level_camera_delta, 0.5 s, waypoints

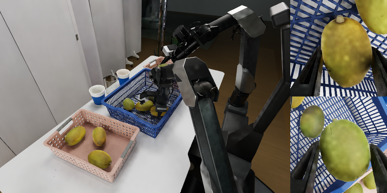R 95 382 712, -69 73 2, -34 -35 87, 58. L 68 531 567, -6 98 21, 3 -21 98, 57. Camera 561, 0 62 79, 100 0 0

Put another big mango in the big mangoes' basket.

R499501499500499500489 L495470505500500500489
